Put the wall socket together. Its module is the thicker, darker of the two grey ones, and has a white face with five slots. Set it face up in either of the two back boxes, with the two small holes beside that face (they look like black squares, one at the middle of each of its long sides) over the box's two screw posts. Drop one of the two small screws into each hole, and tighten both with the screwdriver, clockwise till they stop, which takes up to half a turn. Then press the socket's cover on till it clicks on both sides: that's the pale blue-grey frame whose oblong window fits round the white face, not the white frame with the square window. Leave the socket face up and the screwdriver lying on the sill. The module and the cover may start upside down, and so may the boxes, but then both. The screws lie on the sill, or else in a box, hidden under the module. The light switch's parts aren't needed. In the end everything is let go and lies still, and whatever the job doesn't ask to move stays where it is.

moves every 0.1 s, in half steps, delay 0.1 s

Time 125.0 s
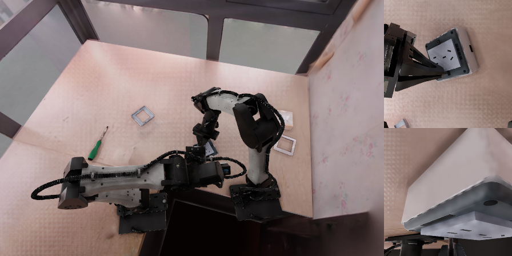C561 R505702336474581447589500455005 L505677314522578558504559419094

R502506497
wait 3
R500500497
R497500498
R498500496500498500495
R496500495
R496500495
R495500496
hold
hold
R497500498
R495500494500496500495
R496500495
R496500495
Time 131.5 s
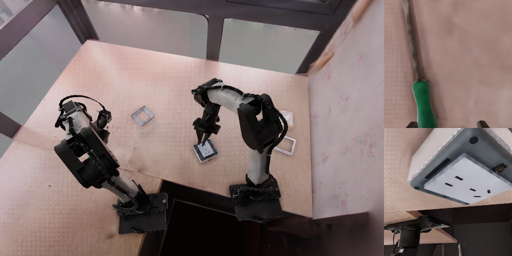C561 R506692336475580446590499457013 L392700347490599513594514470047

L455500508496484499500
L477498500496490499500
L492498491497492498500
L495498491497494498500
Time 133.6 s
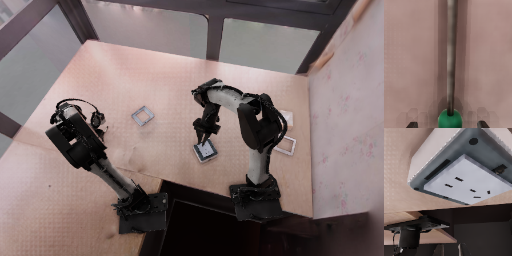C561 R506692336476580446590499457013 L385712349498600501598502479047

L505508504
L506502502
L506500502
L506500502
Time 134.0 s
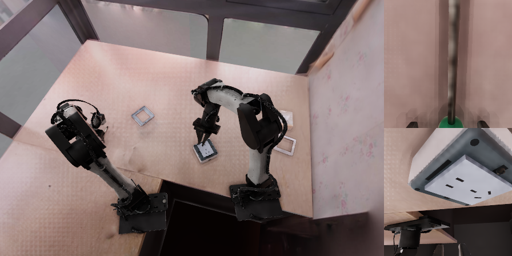C561 R505692337475580446590499457013 L385714349499600500598501479047

L506500502
L506500502
L506500502
L504500501
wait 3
L500500500500500500460
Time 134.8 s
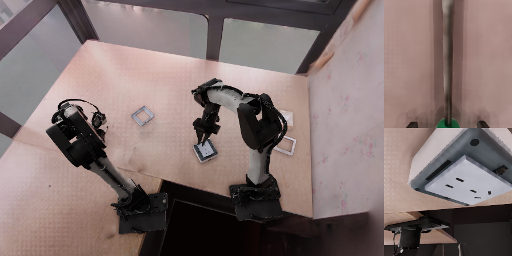C561 R505692337475580446590499457013 L386714349499600500598501478047

L500500500500500500460
L500500500500500500475
L500500500500500500484
L500500500500500500484
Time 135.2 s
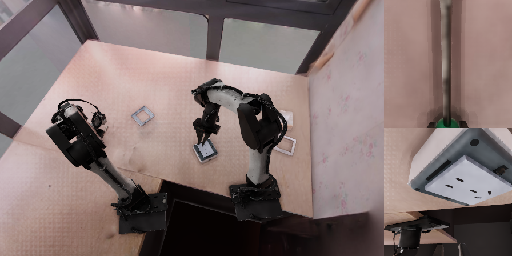C561 R505692337475580446590499457013 L386714349499600500598501478018

L500500500501500498484
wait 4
R494490505513476513539 L504478498504498501490
R489480511528454526539 L508456496508494503490
R479460524548424542520 L531424496511482496490
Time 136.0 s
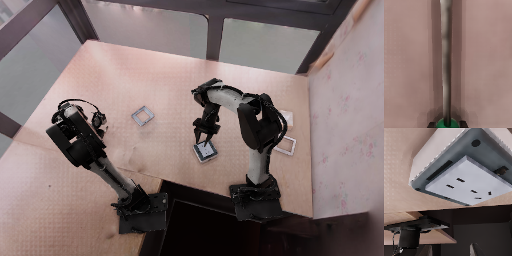C561 R505692337475581447592501460041 L386714349499600499598500478018

R473442532565404556500 L551392499514470488490
R462424536579388561500 L577362512517456478490
R458410541588382563500 L596348526521446470490
R454404546591378558500 L612356539522436462490
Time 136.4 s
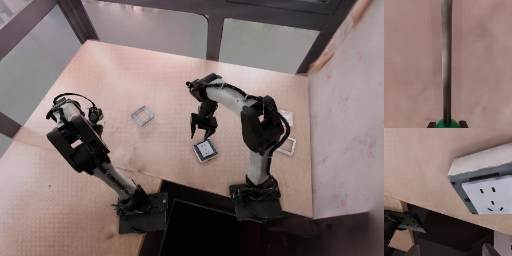C561 R501684343474589462594531510051 L392697350504600505600497495018

R455408548595376554500 L622368542522428452490
R455408548596376546500 L640394545518418438490
R455406548599376542500 L653412551514408427490
R450400552605378538500 L669428553501404417490
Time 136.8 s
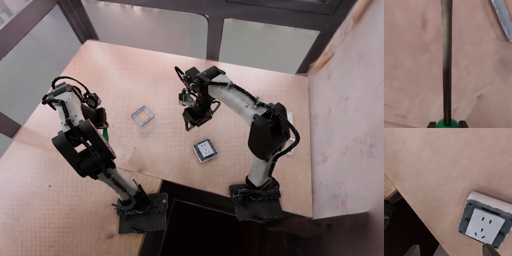C561 R495673349469594483564534570051 L409682357521596518593474528018

R448394551608378533500 L676434553492404410490
R445388554612382529500 L680442549475408405490
R444384555616384524500 L679448543463414401490
R443380554618390518500 L671446541454424403490
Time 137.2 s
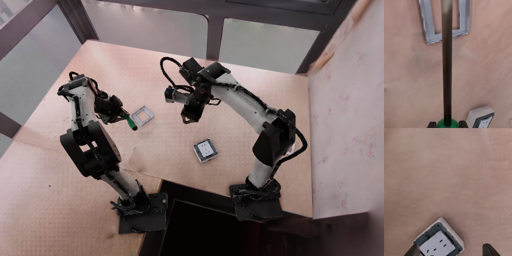C561 R490662355461592505513500599051 L435676366548584524557449564018

R443376554620394515500 L662448540446432407490
R445378548611410513500 L639450540449446420490
R450382542601424513500 L619456542454456429490
R454414533573448514500 L586462539469470448490
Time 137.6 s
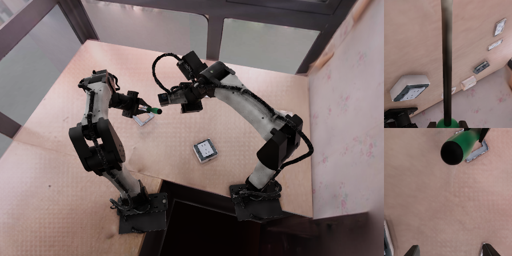C561 R485654361453586521474463589051 L455672369568571519522456587018

R457444522549468512500 L563462536485482461490
R466456514533482513500 L538466529498490473490
R471462508524488511500 L523472523505494481490
R478466506520492510500 L515476519508496486490
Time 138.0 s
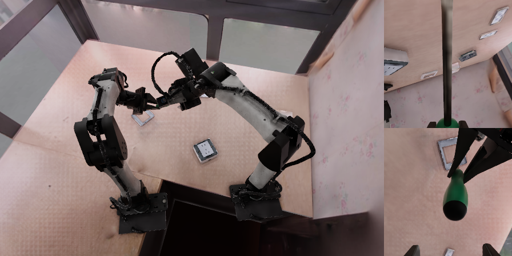C561 R481650364448581529463449577051 L463670371576563517507466594018

R481468505518492509500 L514478518510498487490
R480468502517492511500 L514478518511500489490
R480468502517492511500 L512478517511500489490
R483470502515494509500 L512480514510500490490
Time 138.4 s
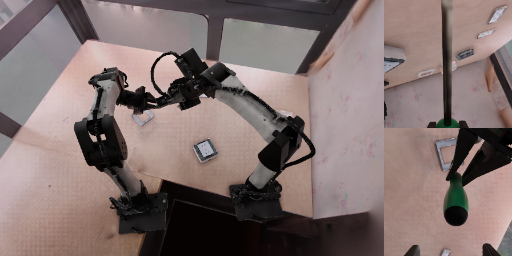C561 R480649364447579530462446575051 L464669372577561518505466594018

R490476503511496509500 L507486511509500492490
R497482500508498506500 L505490506506500495490
R500490500 L503494502
hold
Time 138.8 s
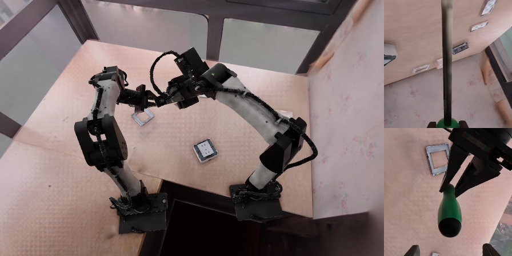C561 R478645364443575533462440571051 L465667374579557520504462593018

hold
R501506498 L498500496
R501504498 L499500494
L499500494
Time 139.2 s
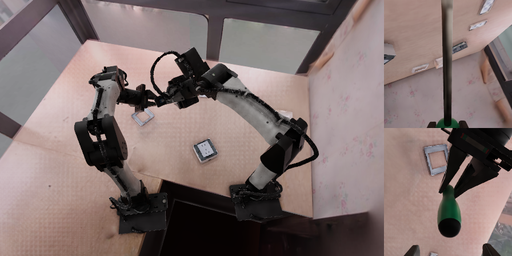C561 R478646364443575533462440571051 L465667374579557520504462592018

L498500496
L498500496
L498500496
L498500496
L500500497
R487506513508504503500 L500500497
R474510523515508507500
R467524523514508505500
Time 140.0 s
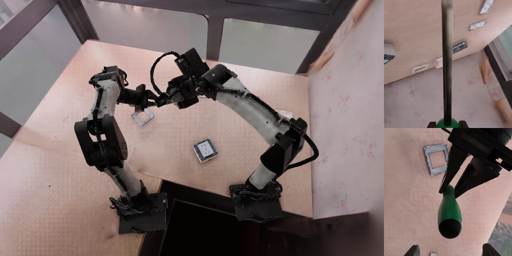C561 R477647365443575535462439570051 L465667374579557520504462592018

R466528521509508505500
R467530523503506502500
R468540525497506498500 L500502497
R468550525492504494500 L500504497
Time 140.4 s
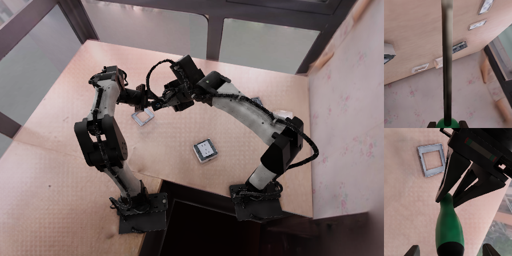C561 R474650366443573538463435567051 L465666374579557521504462592018

R469552524491504493500 L500504497
R473536522492504497500 L500504497
R476518522
R478504518
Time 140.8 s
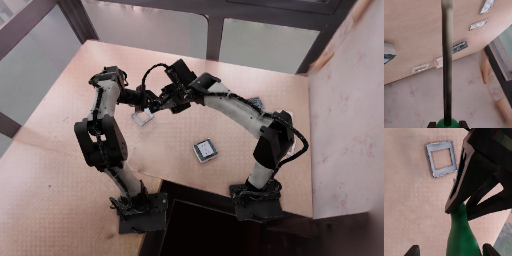C561 R472658368447577535460441570051 L465667374579557520504462592018

R479500517
R482498516
R483498515
R483500515
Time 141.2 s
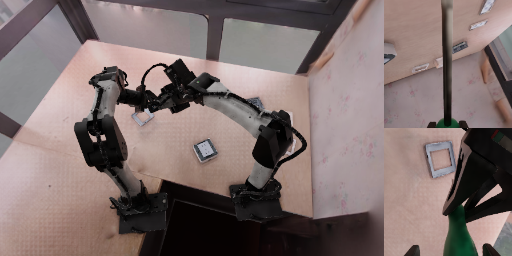C561 R471658368446577535460440570051 L465667374579557520504462593018

R485500513
R487502510
R494502505
R496498502
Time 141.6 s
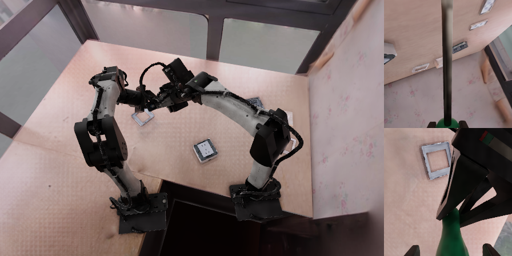C561 R469659370446577535462441571051 L465667374579557520504462593018

hold
hold
hold
hold
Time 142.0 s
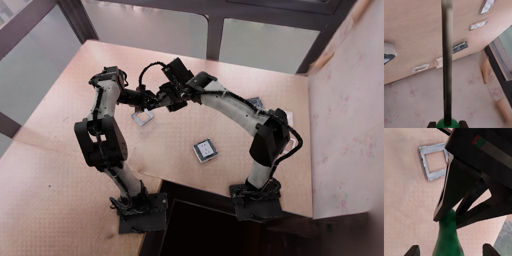C561 R469658370446576536462440571051 L465667374579557520504462593018

R500502500500500497460
R500502500500500497460
R501502498498500499468
R500498503502500501475
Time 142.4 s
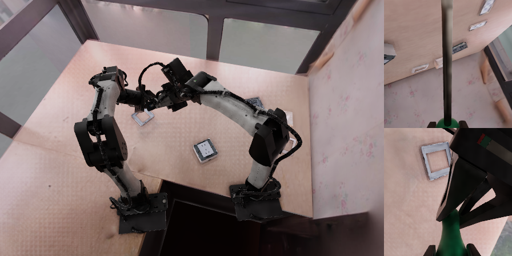C561 R469659370447577535462441571025 L465667374579557521503462593018

R500498503502500501475
R500498503502500501475
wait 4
L500500500500500500533
L500500500500500500533
L501500496497502500525
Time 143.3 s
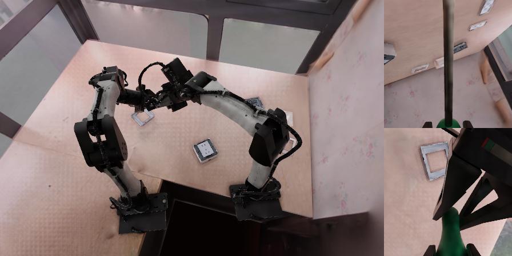C561 R468658370446576536462440571025 L465667374579557521503462592049

R502502497 L502502491
R504504495 L484488482496504499500
R504506495 L464474475
R508508493496500495490 L449458478503506500500
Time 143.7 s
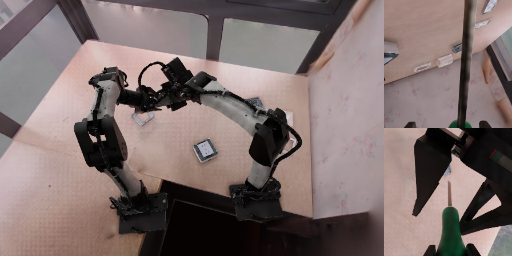C561 R468658370446576536463439570025 L465666371580558518506464593050

R511512493495500494490 L437448489512506501500
R528518474489500484490 L458442492531516506500
R546526454484500475490 L481446492545528510500
R573530425474500462490 L504442488565542515500
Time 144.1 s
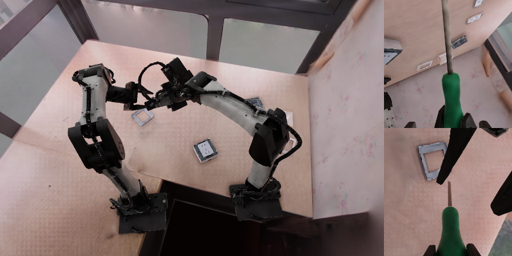C561 R469659370447577536462441571025 L458657370579558522510453588050

R593526400468500453490 L515424487582550518500
R610512375463498446490 L525418481596558519500
R622494362463498443490 L532420479604564520500
R626484360463500443490 L540438475605574518500
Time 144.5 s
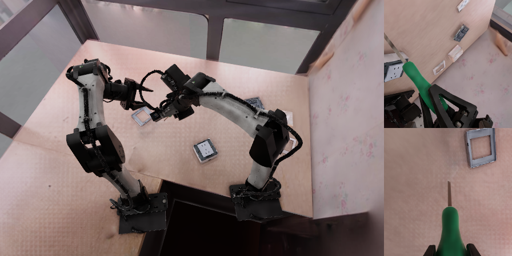C561 R479665358465591523450461577025 L459649367578558524534428560050

R630486358463502443490 L543452478608580518500
R619492372465502447490 L546466477611584513500
R610492385468502453490 L548472474615586511500
R590492410475502463490 L549480472613584507500
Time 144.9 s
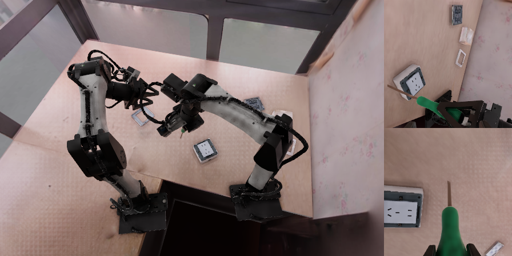C561 R491665342485598510443483580025 L465644363581556521556417502050

R574490428482500471490 L549492470609580503500
R559490447486500479490 L546514473594572497500
R550492458489502481490 L544530476582566493500
R545494464489502484490 L539556482564558489500
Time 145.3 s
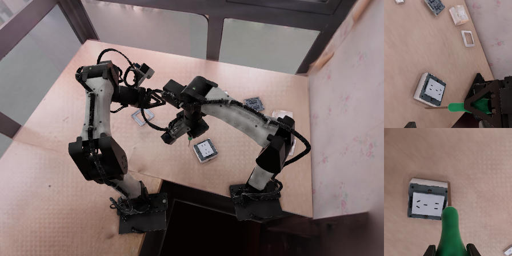C561 R496664336493600505441492581025 L472645357585552512549433444050

R543494468489502484490 L535574487552552485500
R540494468491500485490 L531604493532544482500
R540494468491500485490 L527628501514536478500
R538494471493500487490 L525642507500530477500
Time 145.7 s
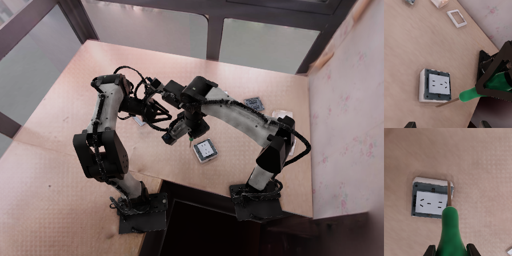C561 R497664335494600504442494581025 L477658351588547498528443423050

R533498477491502488490 L522642507494524478500
R525502484493502489490 L518610509494516482500
R516504489495500491490 L515584507491508485500
R509504495496500495490 L510546510496502489500
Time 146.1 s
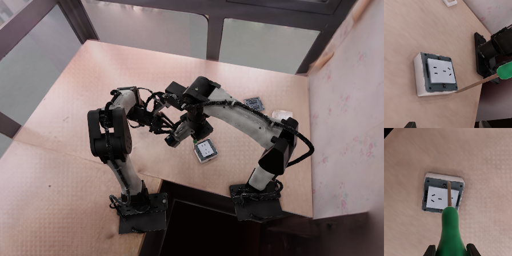C561 R500663332498600502442498581025 L480680349589540481513435425050

R508504496 L508524509497500490500
R505504496 L507512511497498490500
R505502496 L507512511496498492500
R504500498 L507512511495496491500
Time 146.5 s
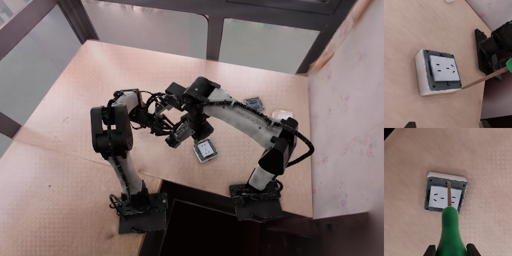C561 R501663332499600501442498581025 L480682349589540480512436424050

R504500498 L507510511495496491500
R504500498 L505508509495496494500
R504500498 L504502505
R504500498 L502500504
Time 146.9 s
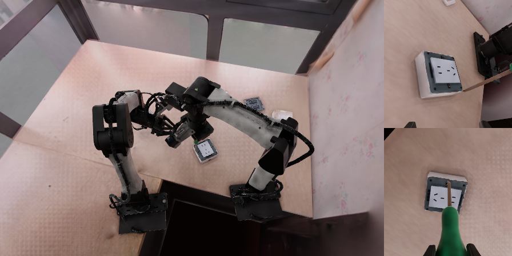C561 R501663332499600501442498581025 L481684350591537480510434426050

R504500498
R504500498
R504500498
R504500498
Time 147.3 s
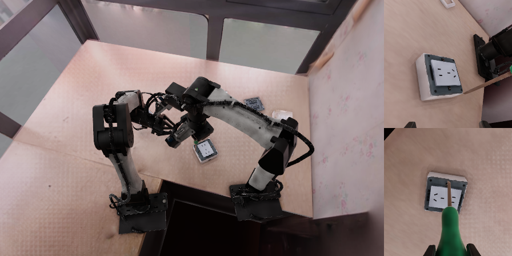C561 R501663332499600501442498581025 L481683350591536481510434425050

R504502498498528499490
R502502497498556499490
R502502497498588499490
R502504497497608500490
R502506497497628500490
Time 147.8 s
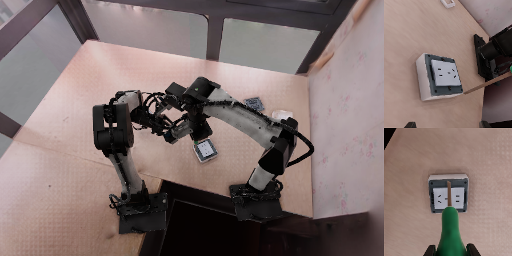C561 R501663332499600501470499595025 L481683350591536481510434425050

R502506497497642500490
R502508497497656500490
R501508496499664502490
R501508496499666502490
